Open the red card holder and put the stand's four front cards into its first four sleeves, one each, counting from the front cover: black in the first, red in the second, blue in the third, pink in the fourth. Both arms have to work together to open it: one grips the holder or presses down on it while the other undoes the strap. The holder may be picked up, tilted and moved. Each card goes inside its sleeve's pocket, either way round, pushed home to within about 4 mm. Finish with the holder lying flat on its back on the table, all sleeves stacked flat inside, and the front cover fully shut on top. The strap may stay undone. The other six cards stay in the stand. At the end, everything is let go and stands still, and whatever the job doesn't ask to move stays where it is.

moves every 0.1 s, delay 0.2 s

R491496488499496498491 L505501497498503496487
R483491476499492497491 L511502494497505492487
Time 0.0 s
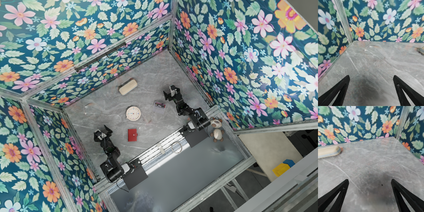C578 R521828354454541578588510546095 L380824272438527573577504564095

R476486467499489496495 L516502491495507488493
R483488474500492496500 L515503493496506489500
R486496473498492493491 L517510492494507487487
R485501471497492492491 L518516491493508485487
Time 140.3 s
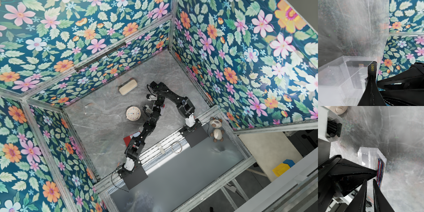C578 R504825320495593464525536590015 L499833326523549584515413547000

R494500509503500503500 L498504490489501501500
R495503506503500502500 L499502491491501500500
R495504504 L499500492492501500500
R495505504 L499500492493501500500
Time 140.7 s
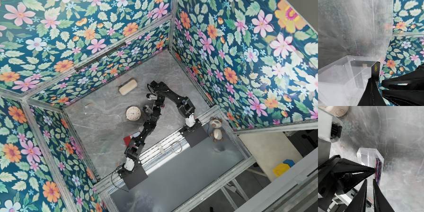C578 R504825321494593465525535590015 L499834325521554581516416552000

R496506503 L499499492493502500500
R497506503 L499499492494502499500
R498505503 L499499493494501499500
R498505502 L500501494495501500500
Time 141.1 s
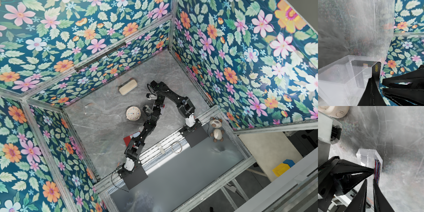C578 R504825322493594466525535591015 L499834325522556580517417553000

R498505502 L500505495496501501500
R498504502 L500506496497501501500
R499503502 L499506497
R499502501 L499503498
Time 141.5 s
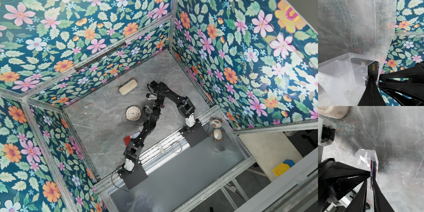C578 R503826322493594466524534591015 L499833324523558578516419556000

L499502499
hold
hold
hold
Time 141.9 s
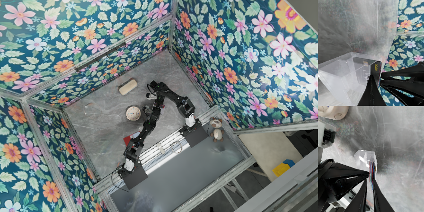C578 R503826323492594467524534591015 L499834323523559577517419557000

hold
hold
hold
hold
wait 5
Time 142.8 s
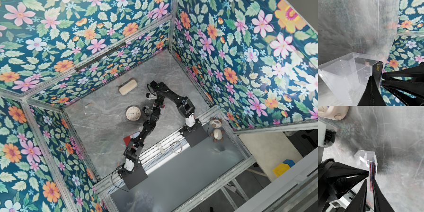C578 R503826323492594467525534591015 L499834323523560577517420557000

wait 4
R500501499
R500502498
R500503497
R499503497 L500501501
R498502499
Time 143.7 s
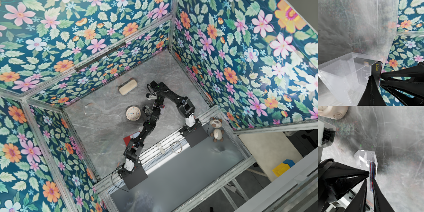C578 R503827322493594467525534591015 L499834323523559577517419557000

R498502499
R498502499 L500501502
R498502499 L501502503
R498502499 L501502504
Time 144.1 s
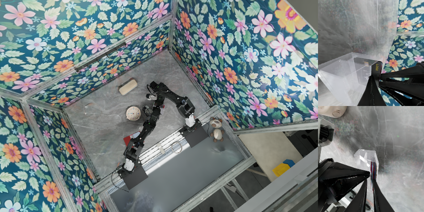C578 R503827322493594467525534591015 L499834323523559577517419557000

R498502499 L502502505
R498502499 L502501505502500500500
R498501499 L502500506504500499500
R498501499 L502499506506500499500
R498501499 L501500504507500499500
R498501498 L500503503507499499500
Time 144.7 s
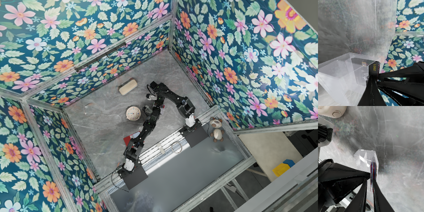C578 R503827322493594467525534591015 L499833324524557579516418555000

R498501498 L501502503508499498500
R498501499 L502501504508500498500
R498501499 L502500504508500498500
R498501499 L503499505508500498500
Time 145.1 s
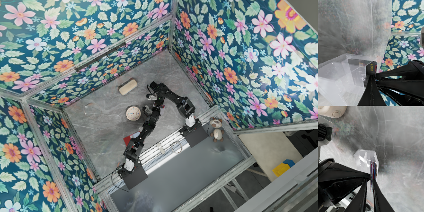C578 R503827322493594467525533591015 L499832324524551582514414549000

R498501499 L503498505509500498500
R498501499 L503499506507500499500
R498501499 L503499506506499499500
R498501499 L503499505505499499500
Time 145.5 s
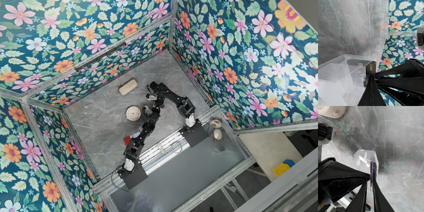C578 R503827322493594467525533591015 L499832324525547585513412545000

R498501499 L503499505504499499500
R498501498 L503499505504499499500
R498501498 L503499505503500499500
R499501497 L503498503
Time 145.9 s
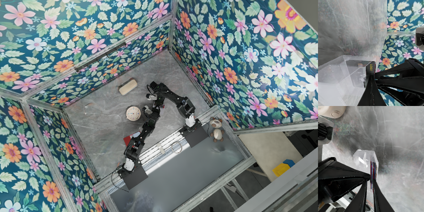C578 R503827322493595468525533591015 L498832324525545586513411543000

R499500497 L502497502
R499499496 L503497502
R499499496 L502497502
R499499496 L503497502
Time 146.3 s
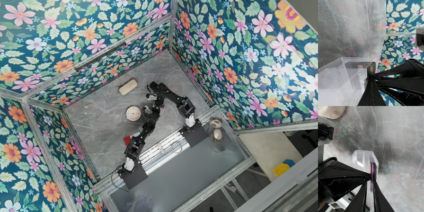C578 R503828322493595469525532591015 L498833325524544587513410542000

R499499496 L503497501
R499499496 L503497501
R499499496 L502497502
R499499496 L502497502
R499499497 L502497501
R500499498 L502498500
R500498499 L502499500
R500497500 L501500499
R501497501 L501500498
R501495503 L501500498
R501493503 L500500497
R502492505 L500500497
R502490506 L499500496
R502488507 L498500494
R502487509 L498501492
R502486510 L497501490
